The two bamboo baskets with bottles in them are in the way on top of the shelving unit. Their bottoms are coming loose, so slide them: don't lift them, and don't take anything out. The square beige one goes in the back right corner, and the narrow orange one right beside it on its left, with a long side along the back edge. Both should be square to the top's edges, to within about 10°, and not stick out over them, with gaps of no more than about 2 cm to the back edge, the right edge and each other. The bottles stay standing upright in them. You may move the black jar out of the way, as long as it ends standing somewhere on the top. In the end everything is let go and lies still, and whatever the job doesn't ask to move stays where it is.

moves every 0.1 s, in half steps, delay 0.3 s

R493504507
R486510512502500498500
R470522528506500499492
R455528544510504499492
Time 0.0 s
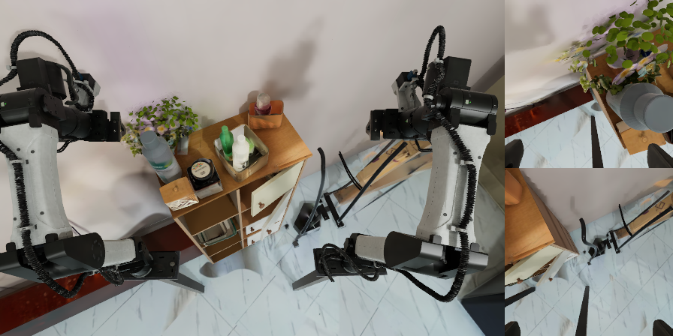C563 R586642350495588546600506498094 L414642353502588548600501495094

R439532564518506500485
R428532581526510500489
R420538594530514500481
R417538606534516501486
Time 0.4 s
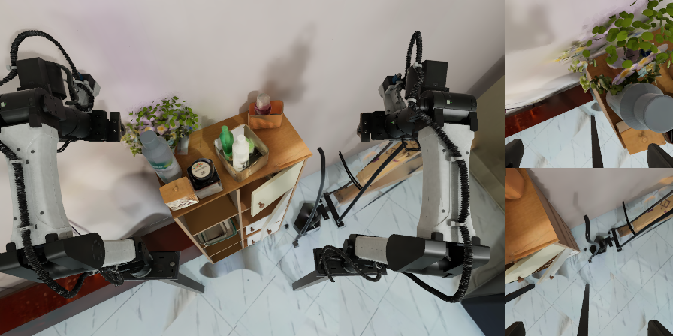C563 R581648353495590544600505501085 L414642353502588548600501495094

R415538615536518503479
R414544621534518503486
R413544621534518505481
R411542619536518505487
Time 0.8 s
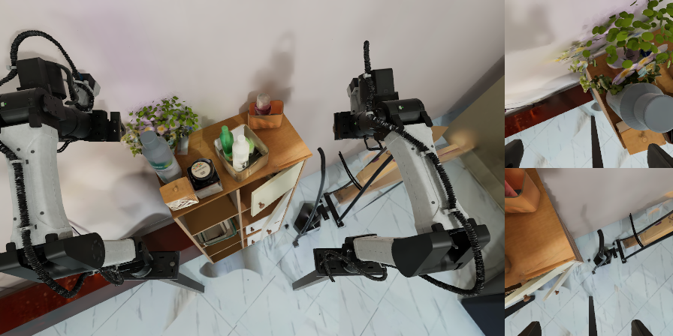C563 R566658364495586551600504502061 L414642353502588548600501495094

R409540619536516505485
R409540617536516505492
R413542615534516505493
R420538614534514505500
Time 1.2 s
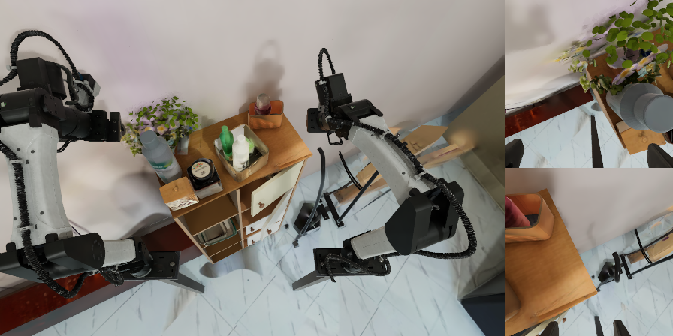C563 R551669379497581558600504499037 L414642353502588548600501495094

R433528608531512506500
R445514605531512506500
R461502593529510508500
R471498581525508508500
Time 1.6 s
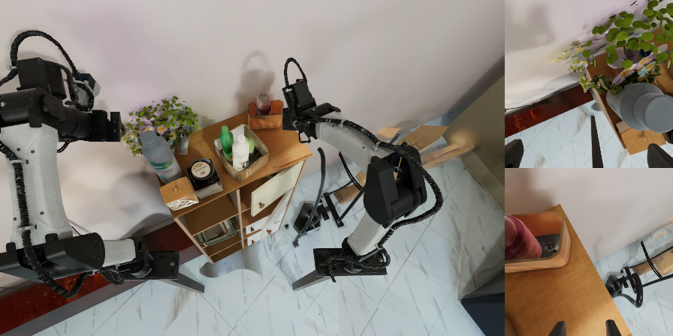C563 R538684392501577564600502496029 L414642353502588548600501495094

R479494562519506507500
R487492551518504504500
R493484537514504504500
R494482529512504504500
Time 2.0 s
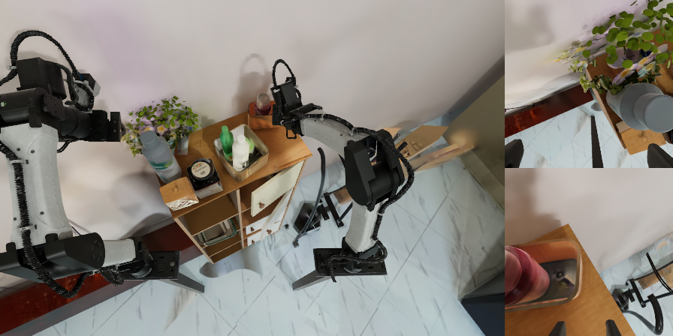C563 R532690403502572569600503494029 L414642353502588548600501495094

R495480523512504504500
R495482523510504501500
R495484522510504501500
R495486520508504501500
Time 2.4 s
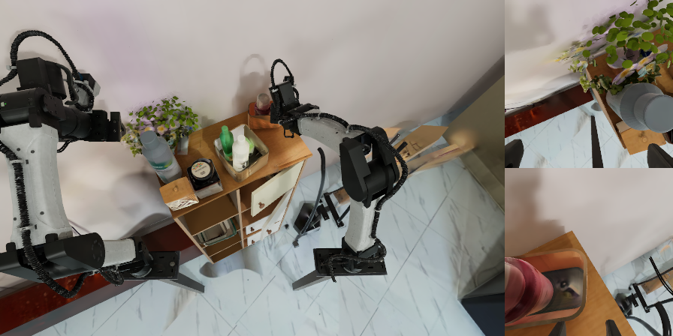C563 R531691406501570571600505494029 L414642353502588548600501495094

R497486520508504501500
R497486520508504501500
R498486518508504501500
R496486518508502501500
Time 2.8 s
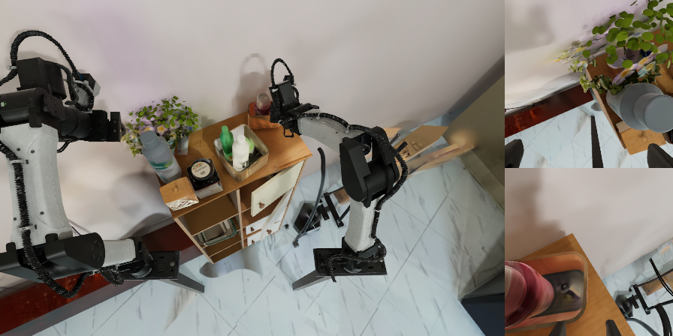C563 R531690406501569572600505494029 L414642353502588548600501495094

R497486520508502501500
R498486518508502503500
R496486518508504503500
R494486517508502503500
R496488518508502501500
R496486518508502501500
R496488518508502501500
R496488518508502503500
R496488518506504503500
R496488516506502501500
R496488516506502501500
R496490516506502501500
R496490516506502501500
R496490516506502501500
R498490516506502501500
R497492520506504501500
R497494522506502501500
R500498530506502501500
R501504535506502501500
R504512545506504503500
R507518549506502501500
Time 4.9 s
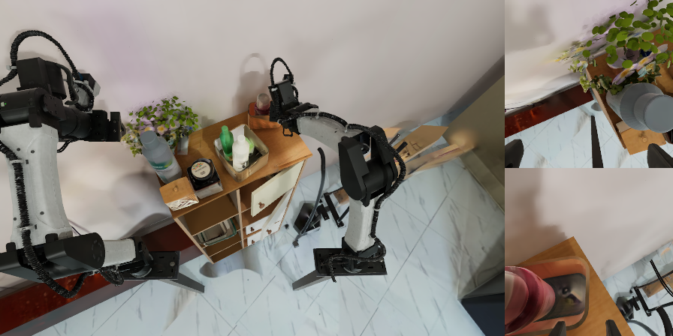C563 R530690408501569572600505494029 L414642353502588548600501495094

R506522547
R502522543
R497516534506498503500
R494510529506498503500
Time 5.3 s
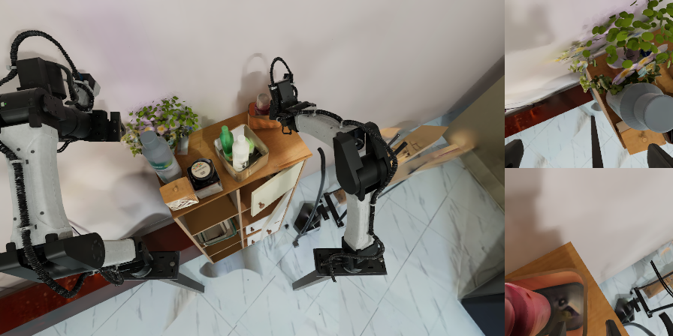C563 R531694412503569573600505492029 L414642353502588548600501495094

R492502525506498503500
R493498523506498503500
R495496520506498503500
R496496516506498503500
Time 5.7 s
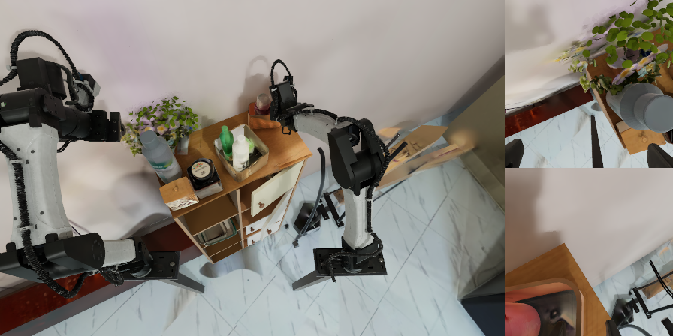C563 R532699415504569572599504491029 L414642353502588548600501495094

R496496514506498503500
R496496514
R498498512
R499500510
